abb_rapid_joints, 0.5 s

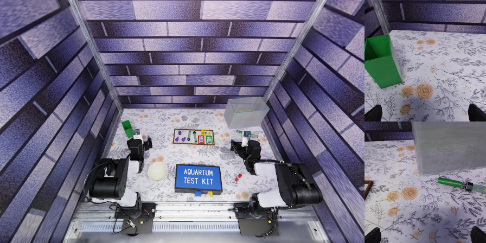R joints 3 82 19 38 2 3, 365 -300 87, 90 -2 -43, -3 -100 -2, 94. L joints -1 86 20 45 -11 -2, 380 330 101, 92 17 -34, 17 -98 -4, 94. Camera -143 68 886, 65 0 -76, 0 -100 0
T_ROB_R: MoveAbsJ [2.6,82.4,19.0,37.6,2.3,3.0], vmax, fine, tool0;
T_ROB_R: g_MoveTo 94.4;
T_ROB_L: MoveAbsJ [-0.8,86.1,20.1,44.7,-11.0,-2.3], vmax, fine, tool0;
T_ROB_L: g_MoveTo 94.4;

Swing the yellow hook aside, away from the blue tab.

T_ROB_R: MoveAbsJ [8.0,56.6,21.2,-2.5,-4.1,14.5], vmax, fine, tool0;
T_ROB_R: g_MoveTo 93.7;
